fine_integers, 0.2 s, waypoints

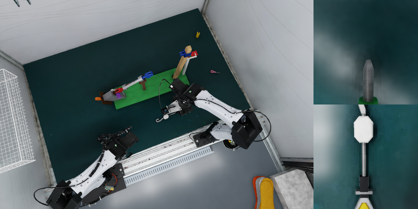R 190 -176 81, -1 19 -98, 100 8 1, 45. L 106 191 37, 16 16 -97, 64 -77 -2, 14. Camera 9 12 1093, 23 -8 -97, -34 -94 0
18962,-17554,8091,-20398,-22008,-2034,4532,10554,19135,3727,-28464,-10292,-3189,1389

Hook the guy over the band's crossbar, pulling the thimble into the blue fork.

18852,-17108,8279,-20430,-21786,-2057,4558,10720,18777,4523,-28639,-10386,-3259,0
